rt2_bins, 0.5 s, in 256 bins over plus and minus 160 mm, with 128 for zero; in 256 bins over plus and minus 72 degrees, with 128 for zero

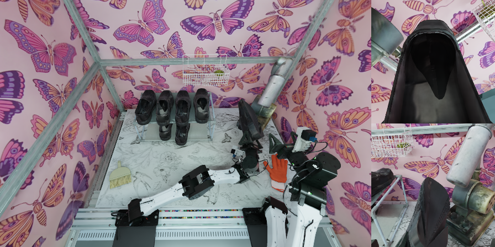R 233 -326 351, 99 10 -4, 9 -99 -3, 92. L 342 -272 198, 97 -13 21, -3 77 63, 69. Camera -127 65 868, 64 0 -77, -1 -100 -1

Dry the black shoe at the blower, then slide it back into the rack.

0 128 128 128 128 128 128 0 128 128 127 128 128 128 179
